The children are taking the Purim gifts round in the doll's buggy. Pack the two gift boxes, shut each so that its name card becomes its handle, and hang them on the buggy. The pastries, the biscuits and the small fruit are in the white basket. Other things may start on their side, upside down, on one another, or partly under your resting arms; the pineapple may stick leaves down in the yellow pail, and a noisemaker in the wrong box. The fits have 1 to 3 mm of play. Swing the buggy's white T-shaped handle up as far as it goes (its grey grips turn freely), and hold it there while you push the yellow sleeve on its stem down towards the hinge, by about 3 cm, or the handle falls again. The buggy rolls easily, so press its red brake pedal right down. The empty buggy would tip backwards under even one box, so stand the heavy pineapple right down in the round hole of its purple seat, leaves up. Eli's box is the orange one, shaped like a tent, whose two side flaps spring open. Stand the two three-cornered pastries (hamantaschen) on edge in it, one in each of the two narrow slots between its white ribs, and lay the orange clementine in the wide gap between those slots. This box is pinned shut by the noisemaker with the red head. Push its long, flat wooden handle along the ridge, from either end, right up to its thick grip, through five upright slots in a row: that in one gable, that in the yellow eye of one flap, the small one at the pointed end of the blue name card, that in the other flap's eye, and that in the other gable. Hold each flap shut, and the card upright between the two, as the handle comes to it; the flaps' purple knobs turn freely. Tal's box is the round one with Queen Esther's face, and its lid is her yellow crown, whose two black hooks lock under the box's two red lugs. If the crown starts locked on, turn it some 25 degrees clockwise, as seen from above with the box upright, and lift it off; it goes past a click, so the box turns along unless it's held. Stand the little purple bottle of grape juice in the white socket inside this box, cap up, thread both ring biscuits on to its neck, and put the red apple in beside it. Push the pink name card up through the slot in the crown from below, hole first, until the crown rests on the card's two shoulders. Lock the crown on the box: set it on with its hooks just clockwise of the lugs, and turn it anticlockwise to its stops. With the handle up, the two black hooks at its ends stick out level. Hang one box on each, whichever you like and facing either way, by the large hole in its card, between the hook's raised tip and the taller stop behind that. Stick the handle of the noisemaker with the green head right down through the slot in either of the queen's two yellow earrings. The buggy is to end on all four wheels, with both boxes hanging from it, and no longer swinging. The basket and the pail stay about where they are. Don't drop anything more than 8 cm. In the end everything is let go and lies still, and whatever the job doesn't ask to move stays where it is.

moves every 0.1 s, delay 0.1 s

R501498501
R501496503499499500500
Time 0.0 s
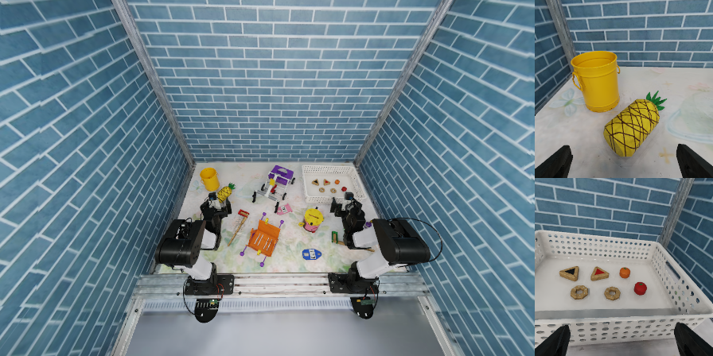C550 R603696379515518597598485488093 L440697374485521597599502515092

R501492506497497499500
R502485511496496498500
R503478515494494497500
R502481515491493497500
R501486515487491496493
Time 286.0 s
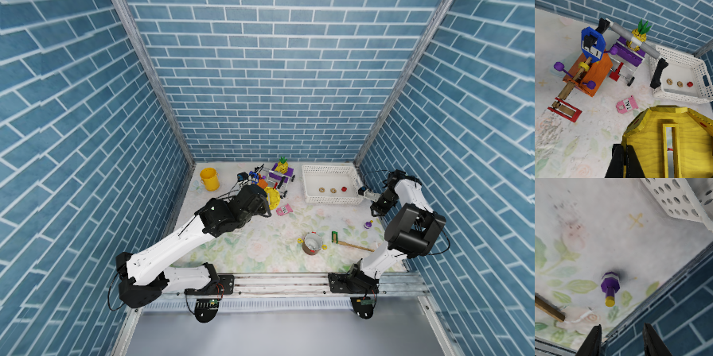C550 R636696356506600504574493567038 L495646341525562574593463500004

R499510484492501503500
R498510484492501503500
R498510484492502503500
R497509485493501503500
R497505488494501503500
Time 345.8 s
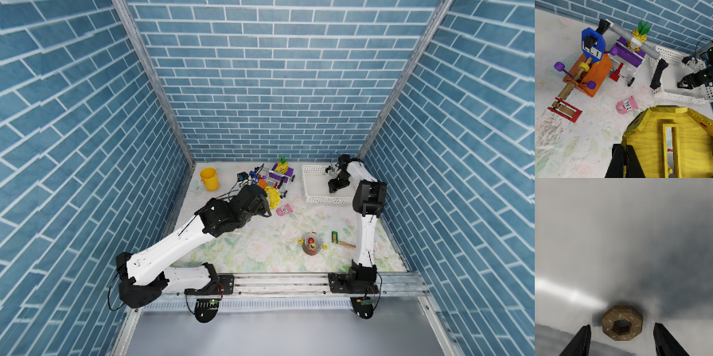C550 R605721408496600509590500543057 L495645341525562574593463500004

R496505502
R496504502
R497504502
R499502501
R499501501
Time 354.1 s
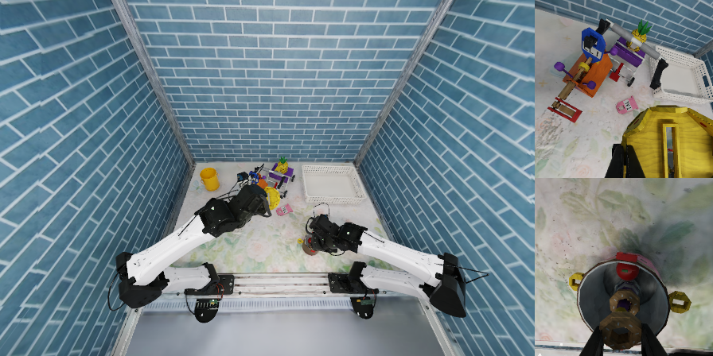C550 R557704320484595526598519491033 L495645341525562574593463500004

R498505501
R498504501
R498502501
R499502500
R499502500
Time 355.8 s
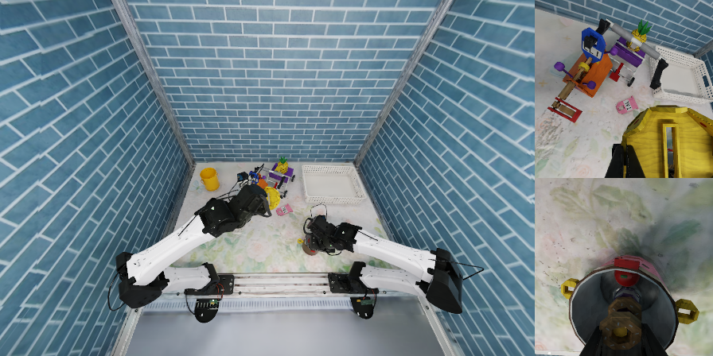C550 R557708321487596523598516490033 L495645341525562574593463500004

R500500500491499492490
R501500498491499492490
R501499497491499493490
R502498497493499495490
R502497497496499497490
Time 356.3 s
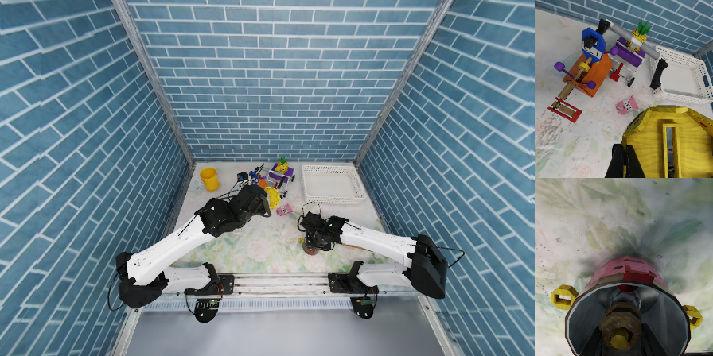C550 R556710322497599515599505489033 L495645341525562574593463500004

R502496496497499499490
R501496497
R501496497
R500496498
R500496498
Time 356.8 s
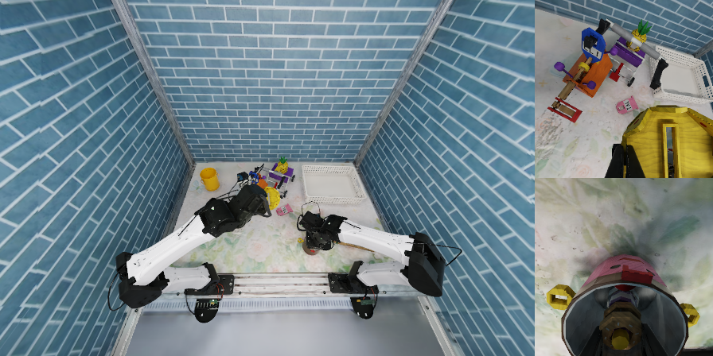C550 R556710321498599513599503490033 L495645341525562574593463500004

R500497499
hold
hold
hold
hold
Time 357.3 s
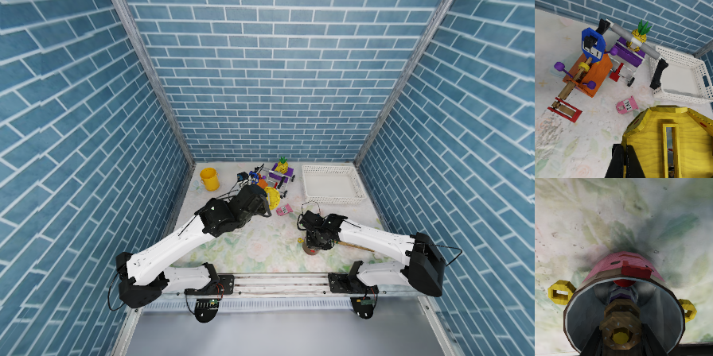C550 R556709321498599511599503490033 L495645341525562574593463500004

hold
R500500501500500500514
R500500501500500500507
R500488500
R500476500
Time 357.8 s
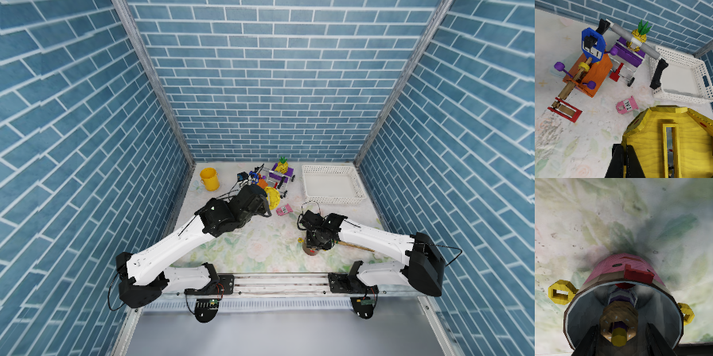C550 R557709321499599511599503490041 L495645341525562574593463500004

R499465502501496501500
R501461502501492501500
R503472504501485501500
R504485505501479501500
R503495507502475501500
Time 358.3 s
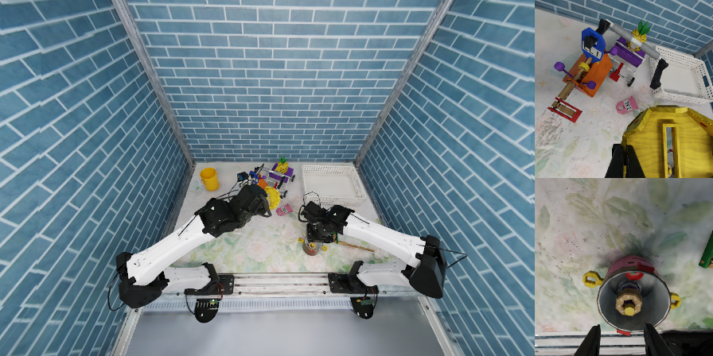C550 R554697324495599514600506495040 L495645341525562574593463500004

R500497509503473502500
R496496511504472503500
R494496513504471504500
R491495515505470506504
R489495517505470506500
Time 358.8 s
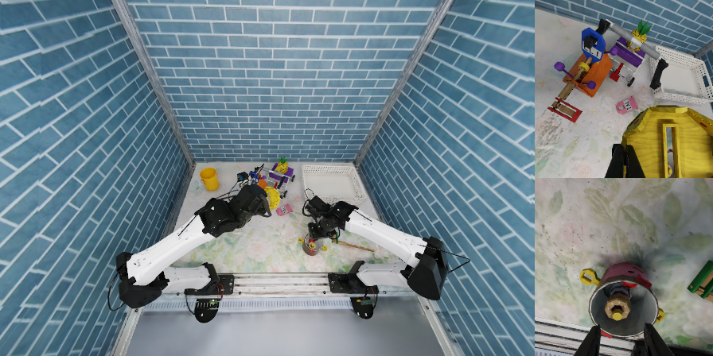C550 R556696327491599512596506527040 L495645341525562574593463500004

R488497517505470506500
R488498517505470506500
R488500518505470506500
R488500518506470506500
R487502519506470507506
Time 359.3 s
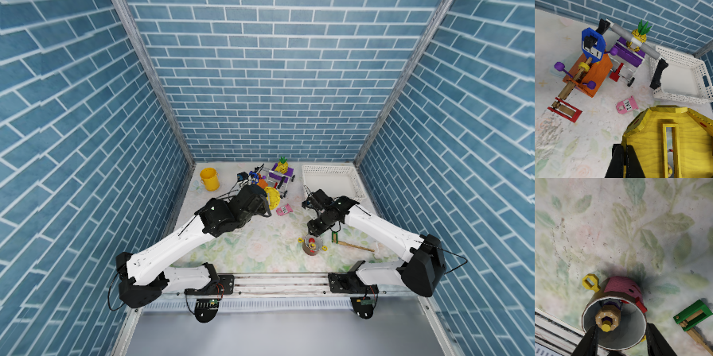C550 R555696333484598510582508556043 L495645341525562574593463500004

R487503519506470507506
R487505520506470507507
R486506521506470507500
R486507521506470508505
R486507521506470508500
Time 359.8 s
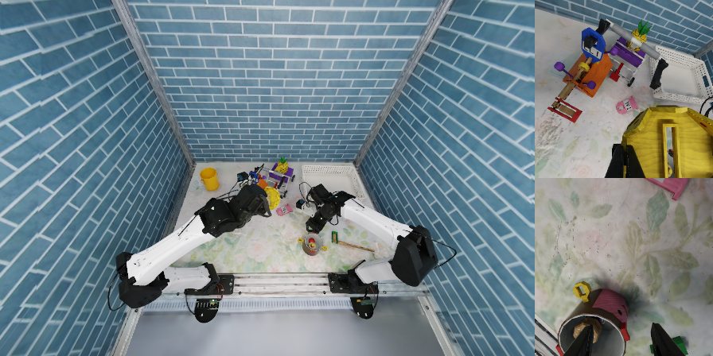C550 R553699340477597506559509580053 L495645341525562574593463500004

R487507520506470508505
R486507519506470508500
R487507519506470508505
R487507519505470508500
R486508521505471508505
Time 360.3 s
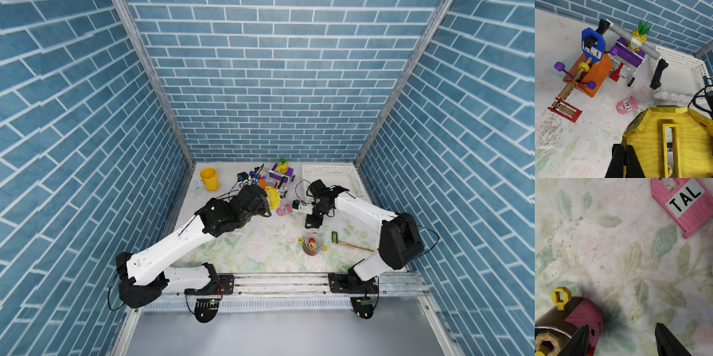C550 R551704347471596500529509595060 L495645341525562574593463500004

R485508523505471508500
R484509526505471507505
R484509529505471507500
R482510533504472507500
R483510533502472507500
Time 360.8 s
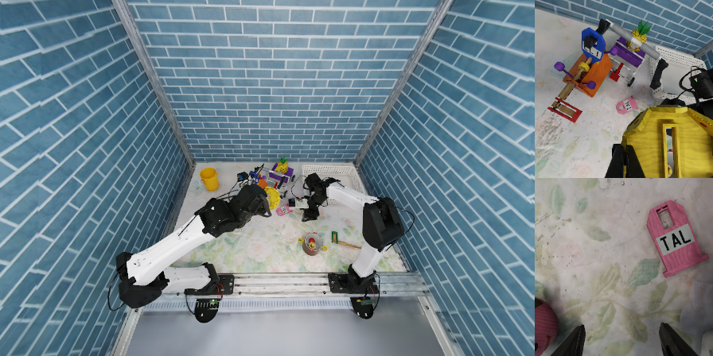C550 R547708359467594496496503600066 L495645341525562574593463500004

R486508522500478505500
R488507516499481505505
R489505510498484504506
R489505512498486504500
R491506510497488503500
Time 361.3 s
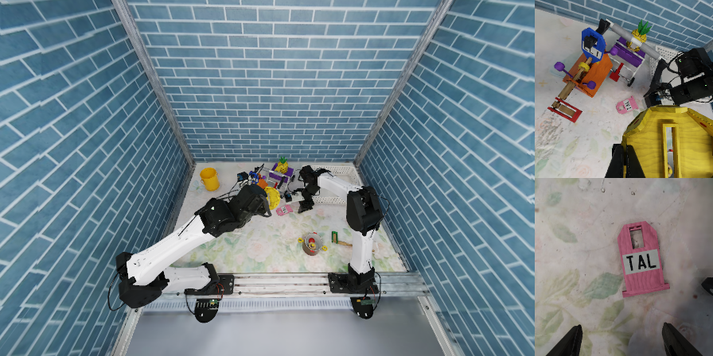C550 R542710373465593492472498596072 L495645341525562574593463500004

R493506504496491503500
R495506501495492502500
R495505498495494502500
R495505498495494502500
R495505498495495502500
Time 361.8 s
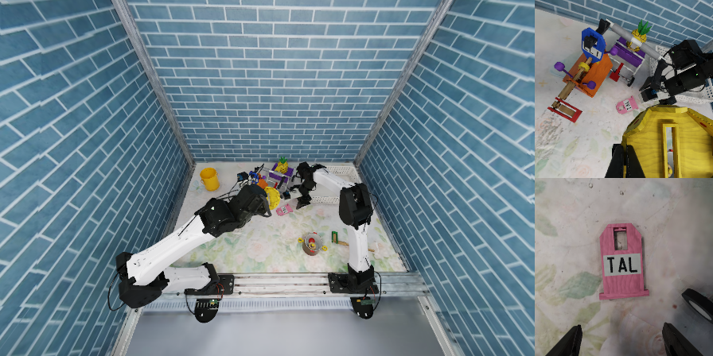C550 R540712379465593489462496592072 L495645341525562574593463500004

R495505499495495502500
R496505499495496502500
R497505496495497502500
R498504493495498502500
R498504491495499502500
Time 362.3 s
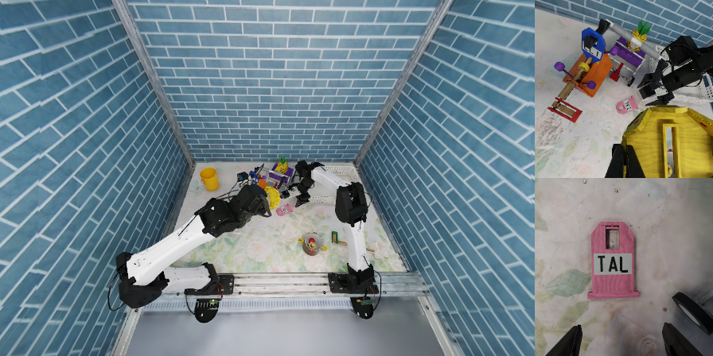C550 R539712381466593488457496590072 L495645341525562574593463500004

R497503491495499502500
R497503492495500502500
R497504492495500502500
R498504493496500502500
R498503495497500501500
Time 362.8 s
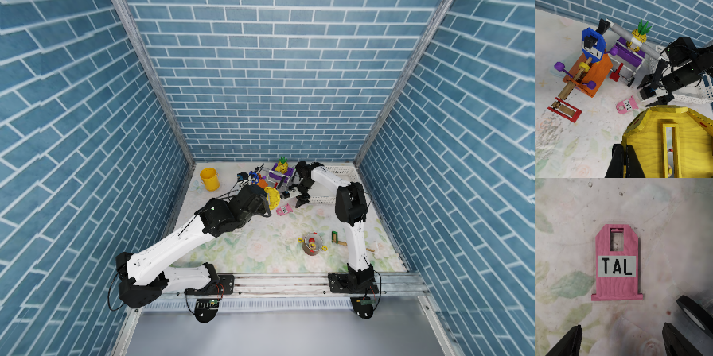C550 R538713380465593486456497590072 L495645341525562574593463500004

R499502496
R500502497
R501502498
R501501499
R501501499
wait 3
R498508498
R495514497
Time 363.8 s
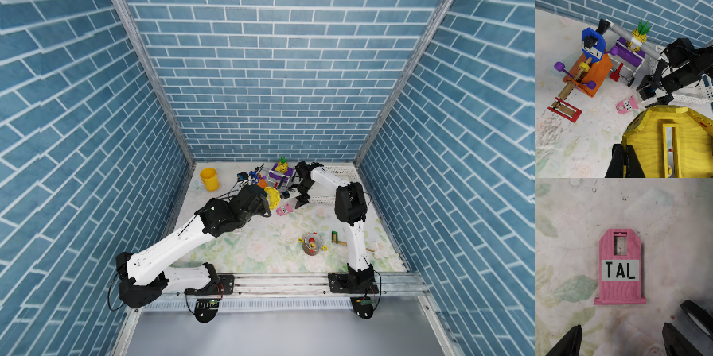C550 R538713379464592484456499590072 L495645341525562574593463500004

R493517497
R491514501
R491510504503500501500
R489508504504500501500
R489508503503500501500
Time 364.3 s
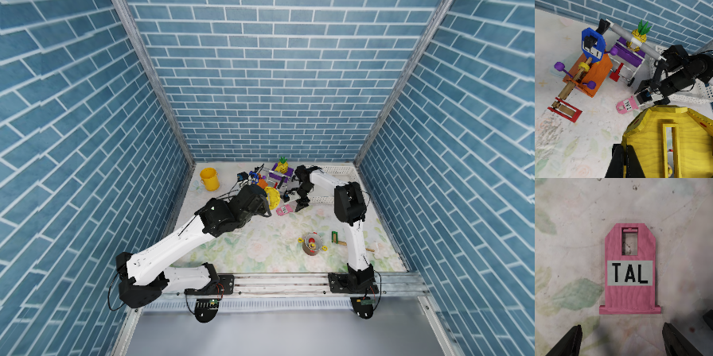C550 R538718377465592481456501590072 L495645341525562574593463500004

R490509502
R490508503
R490508503
R491505503
R492502503
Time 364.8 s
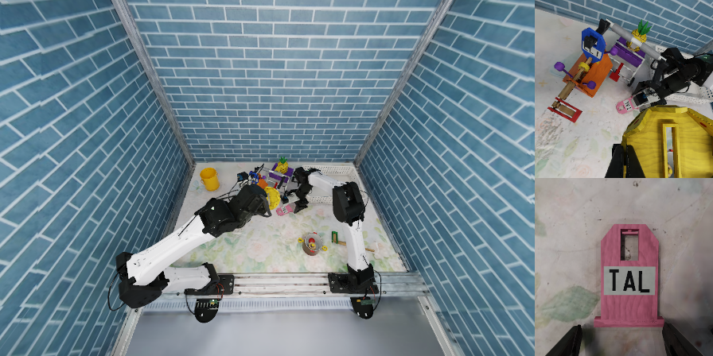C550 R537721377465592482456501590072 L495645341525562574593463500004

R493502502
R493501502
R493501502
R493501502
R494500502
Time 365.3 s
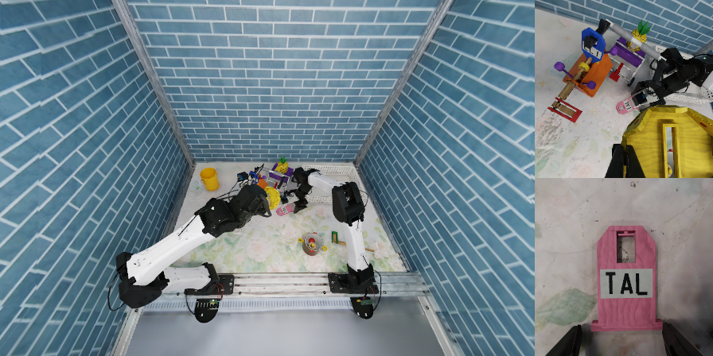C550 R536722377465592482456500590072 L495645341525562574593463500004

R497500502
hold
hold
hold
R501500500500500500477
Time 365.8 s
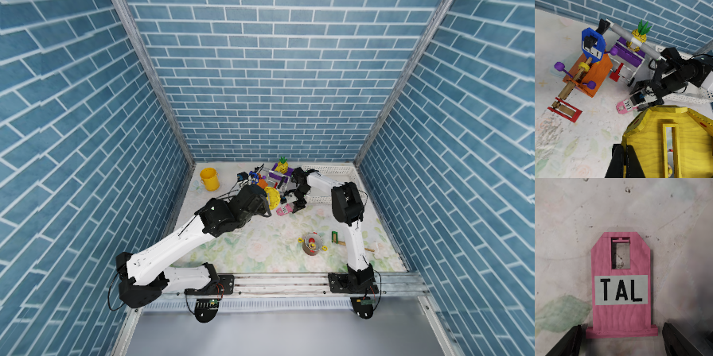C550 R535722378464592483456499590072 L495645341525562574593463500004

R501500500500500500477
R501500500500500500487
R501500500500500500491
R501500500500500500491
R501500500500500500491
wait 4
R501490493
R503480487
R506472476500501503490
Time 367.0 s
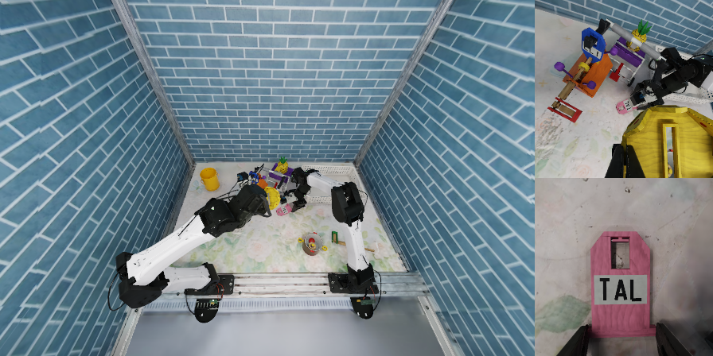C550 R535722377464592483456499590059 L495645341525562574593463500004

R508464468501502506490
R505459470502502509490
R496453477505504516490
R489452481505505522490
R488452479504506526490
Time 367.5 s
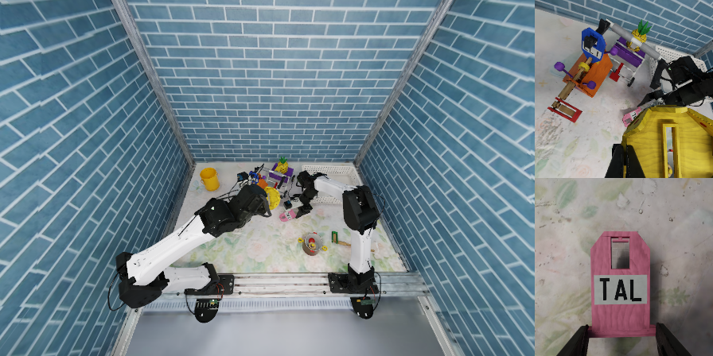C550 R538714363458589481457499590059 L495645341525562574593463500004

R487450481504506528490
R486449481504507529490 L504497493
R485448481504506530490 L507494487500502500498
R485448480504506530490 L509491483500502500498
R486447481504506530490 L508488483500502500498
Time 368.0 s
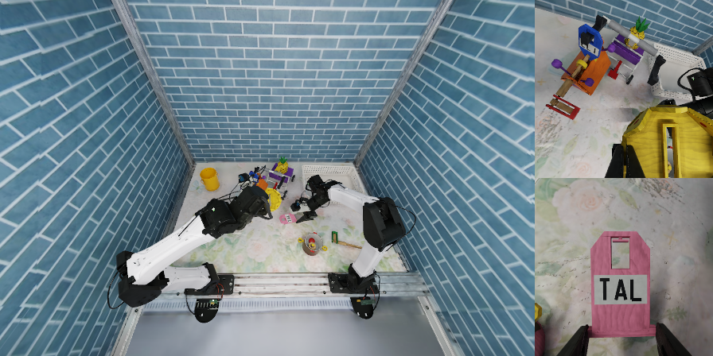C550 R536701352434573485466488593059 L497645339527562573593463498004

R486446480503506530490 L506488484
R486446480503506531490 L504489485500500501498
R487447480503506530490 L503490484500500501498
R487448481504505529490 L503490485
R488450485504504526490 L503490484500500501498
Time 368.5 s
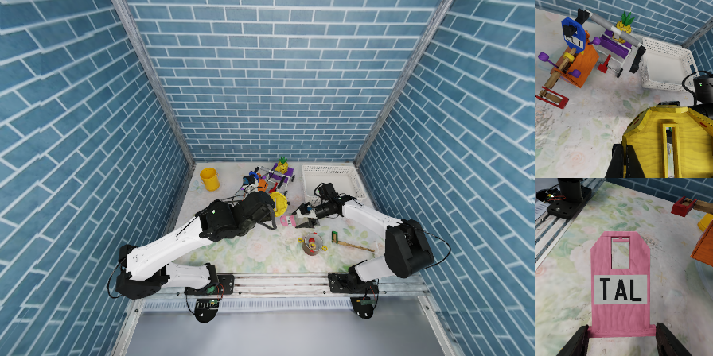C550 R533688340413549491479481596059 L501641332531562572592462493004

R488452487504503524490 L503490485
R490455489504503522490 L503491485500500502498
R490458488504502520490 L503490485
R491459489505502519490 L503491485500500502498
R492459490506502518490 L502492485
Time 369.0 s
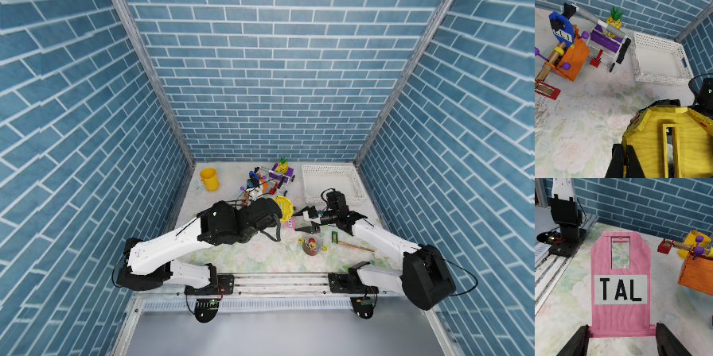C550 R531678333404528497491479597059 L505637325534563570592462489004

R493459490506502518490 L503496486500500502498
R494459491506502517490 L504500489
R495464494507502514490 L502502494
R496466495507502513490 L501505499
R497468496507503512490 L500506502
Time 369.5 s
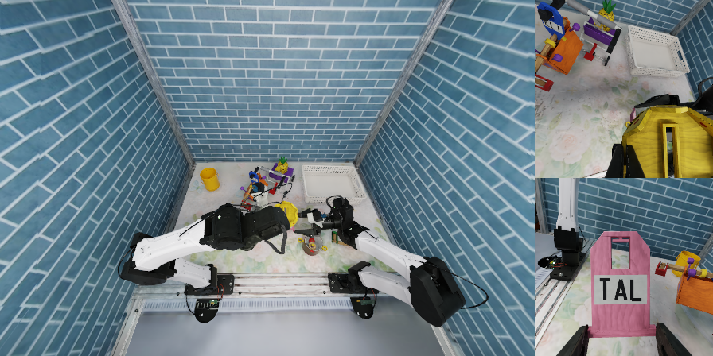C550 R529672329401513499496479598059 L509636320535564568592463487004

R497470496507503511490 L500507503
R498472498507504510490 L501507503
R499474500507504509490 L501507503
R499477500507504508490 L502506504
R499477500507504507490 L502508504
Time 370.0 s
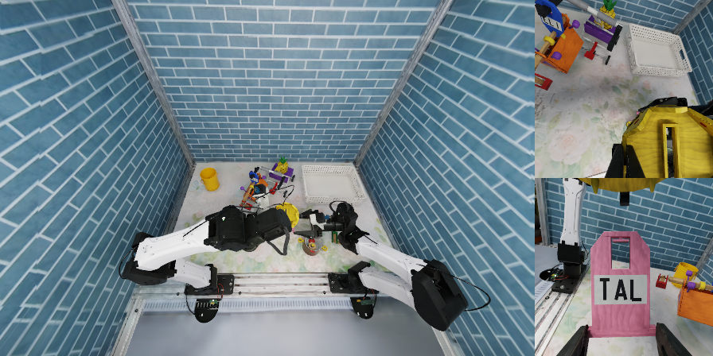C550 R528668326400505499498478598059 L510639320534564569592464488004

R499478500507504507490 L502507503
R500479501506504506490 L500504503
R500482502506504505490 L499501503
R500483503506504505490 L498499502
R500484503506504505490 L497500502
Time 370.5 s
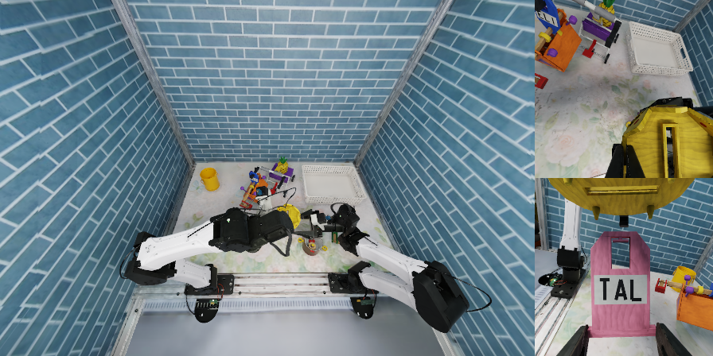C550 R528666325400502499499478598059 L511641320534564569592464488004

R501484503506504504490 L496500502
R501486502506503504490 L496500502
R501490502504502502490 L496499502
R500495502 L497499502
R499498501 L498500502
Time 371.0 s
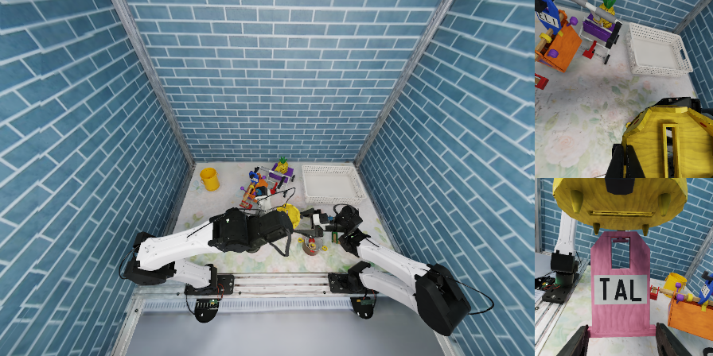C550 R528662326400498502503473596059 L511641321534564569592463488004

hold
hold
hold
hold
hold
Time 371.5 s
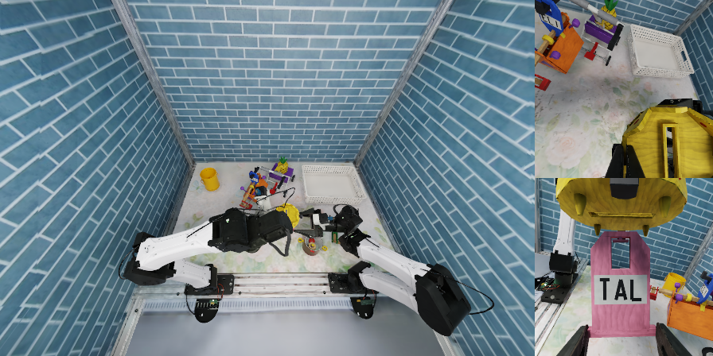C550 R528662326400498503503473596059 L510641321534563570592464489004

hold
hold
hold
hold
hold
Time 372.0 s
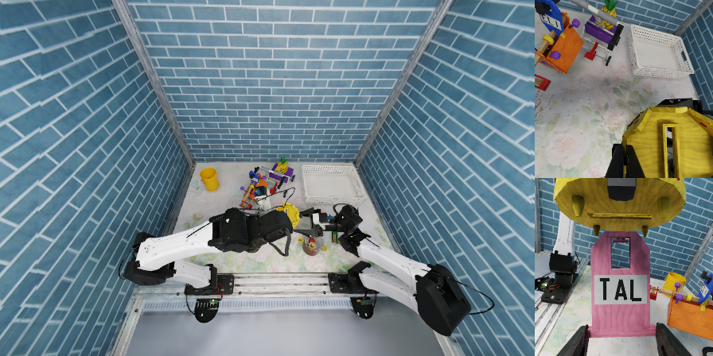C550 R528662326400499503503474596059 L510641321534563570592464489004

hold
L501502500
L501504501
L501506501500499499498
L501507501
L501504501
hold
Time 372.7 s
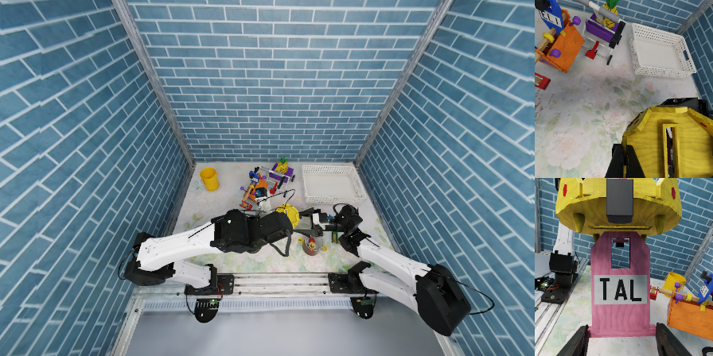C550 R528662326400499503503473596059 L510643321533564570593464489004

L501498500
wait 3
L501499500
L502500500
L502500500
hold
hold
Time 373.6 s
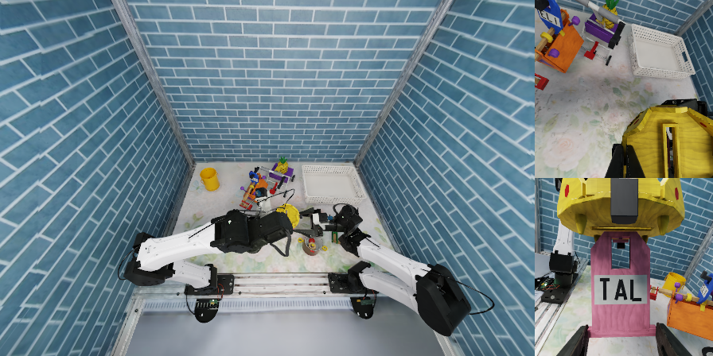C550 R528662326400499503503473596059 L511643322533563570592463489004

hold
L502503500
L503505501
L503507502500501500498
L503508502
L504508502499502500498
L505509502
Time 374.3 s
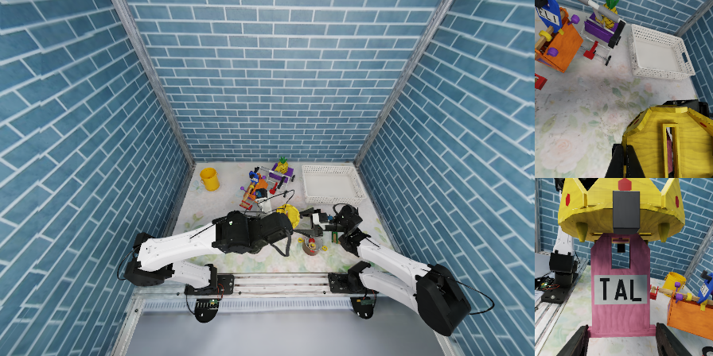C550 R528662326400499503503474596059 L511645322534562571592462490004

L506509502
L506510501499503500498
L506509500498503500498
L506510500498503500498
L506511501498503501498
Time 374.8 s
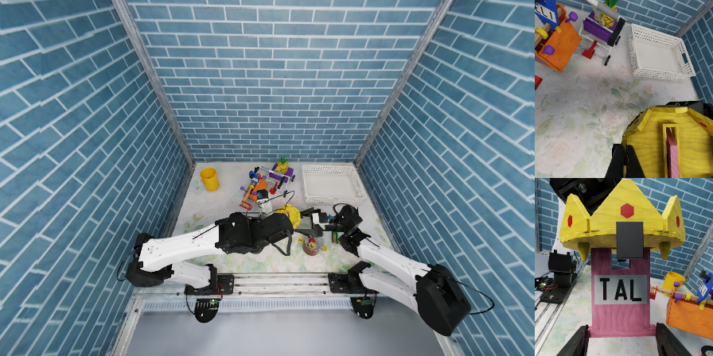C550 R528662326400499504504474596059 L512647323534562571592461490004

L507512501498503501498
L508514501498503502498
R500499498 L509516501498503502498
R500499498 L500500500500500500498
R500498498 L500500500
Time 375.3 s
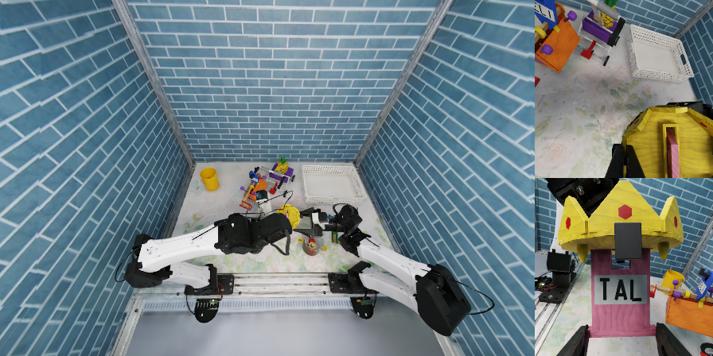C550 R528662327400499505505474597059 L512648324535561571591459490004

R500499498
R500499498
R500499498 L501502501500502502498
R500500498 L502504501499504503498
R500500498 L503507501499504503498
